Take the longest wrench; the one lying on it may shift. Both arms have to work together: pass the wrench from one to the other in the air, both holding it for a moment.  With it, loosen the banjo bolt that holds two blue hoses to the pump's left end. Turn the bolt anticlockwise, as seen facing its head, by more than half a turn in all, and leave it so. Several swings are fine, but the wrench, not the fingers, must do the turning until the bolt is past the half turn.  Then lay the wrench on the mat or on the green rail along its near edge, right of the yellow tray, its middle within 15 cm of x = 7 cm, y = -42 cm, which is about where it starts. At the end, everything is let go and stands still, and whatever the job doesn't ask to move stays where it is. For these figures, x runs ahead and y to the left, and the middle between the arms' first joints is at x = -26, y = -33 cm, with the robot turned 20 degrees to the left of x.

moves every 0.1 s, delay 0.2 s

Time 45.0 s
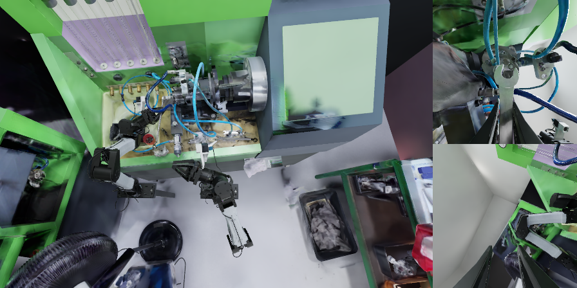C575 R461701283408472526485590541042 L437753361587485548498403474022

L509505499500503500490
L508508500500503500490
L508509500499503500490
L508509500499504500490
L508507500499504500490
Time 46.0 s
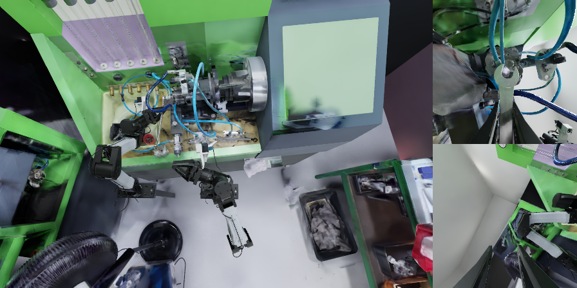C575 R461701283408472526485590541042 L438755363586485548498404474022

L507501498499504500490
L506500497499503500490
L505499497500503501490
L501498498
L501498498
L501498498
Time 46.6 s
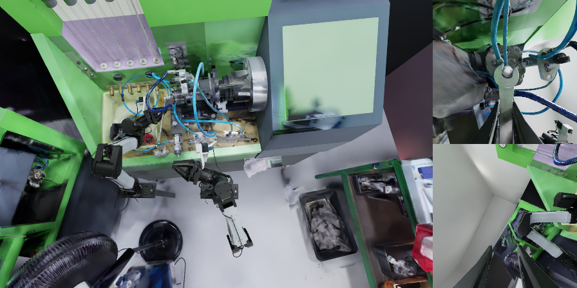C575 R461701283408472526485590541042 L439756363587485547497403475022

L501498498
L500498499
L500498500
L500496501499501500490
L500495502497501500490
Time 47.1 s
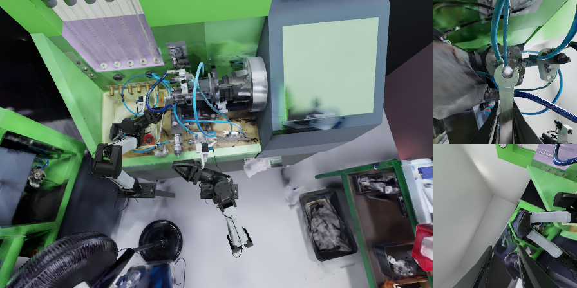C575 R461701283408472526485590541042 L439756363587486547497403476022

L500492501490501499490
L500489500483500498490
L500487500477500497490
L500486501474499496490
L500485501472499495490
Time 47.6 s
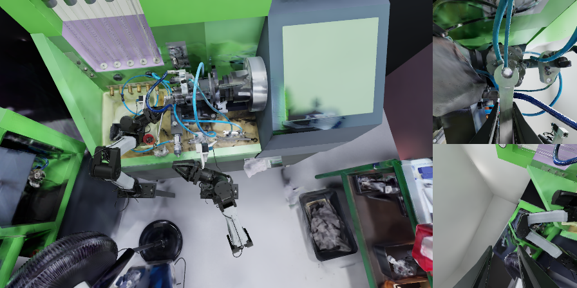C575 R461701283408472526485590541042 L439754363588491547497401486022

L500484502470499494490
L501484503470499494490
L500484504469498494490
L500484505469498493490
L500484505469498493490
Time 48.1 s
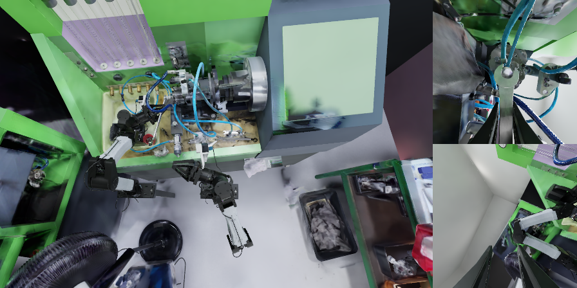C575 R461701283408472526485590541042 L439751363588503547495401516022

L500485506469498494490
L500485507469498495490
L500486508469498496490
L500486508470498497490
L500487509471498497490
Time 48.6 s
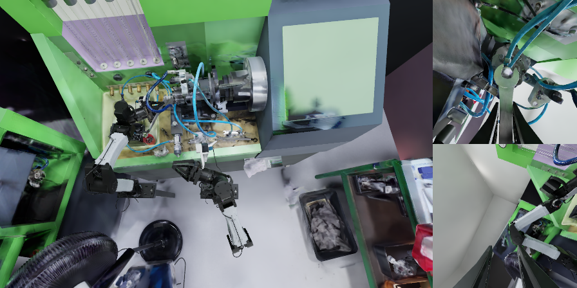C575 R461701283408472526485590541042 L439746364588515544491413548022

L500488509471499498490
L499489509472499498490
L499490510472500498490
L499491510473500497490
L499491510473500497490
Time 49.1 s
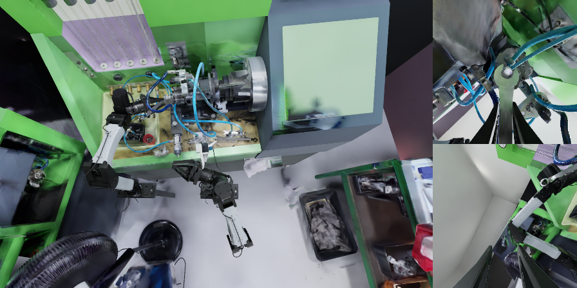C575 R461701283408472526485590541042 L439743367588529536491435575022

L499494508482500497490
L499496505489500497490
L499497499502499498490
L498498495510498498490
L495496491511498498490
